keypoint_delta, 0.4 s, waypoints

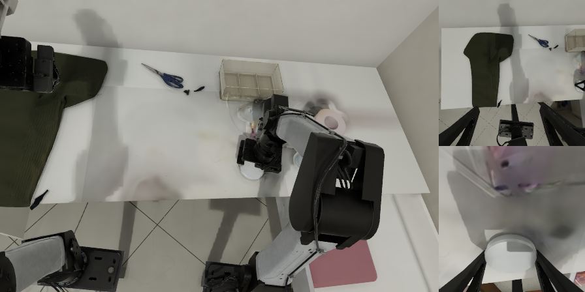R 225 686 294, -1 100 -1, 98 1 -18, 73. L -250 380 291, 1 88 47, 100 -2 3, 94. Camera 699, 16 88 45, 98 -18 0

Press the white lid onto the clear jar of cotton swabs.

R502478499542500492463499507 L500500500504500500495500500
